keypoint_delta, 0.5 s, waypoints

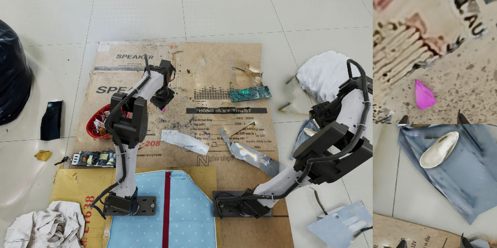R 509 689 298, 12 99 3, 30 -1 -95, 45. L -114 799 448, -3 100 4, 61 -1 79, 40. Camera 834, -1 92 40, 100 1 0

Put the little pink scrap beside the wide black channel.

R500500500499500505502500496 L499525500502502492496498485
